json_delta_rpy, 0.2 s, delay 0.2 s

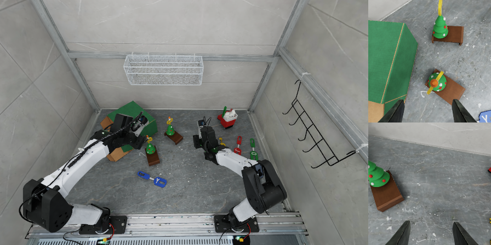R 414 -152 127, 81 18 -55, 23 -97 1, 51. L 352 154 198, 57 -30 -76, -58 -81 -12, 60. Camera -124 -42 876, 65 -2 -76, -1 -100 2

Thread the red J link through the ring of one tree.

{"right": {"position": {"x": -7.2, "y": -21.2, "z": -7.2}, "rotation": {"roll": 0.0, "pitch": -0.7, "yaw": -2.9}, "grip": 0.62}, "left": {"position": {"x": 1.2, "y": 2.0, "z": -1.9}, "rotation": {"roll": 1.0, "pitch": 1.7, "yaw": -3.8}}}
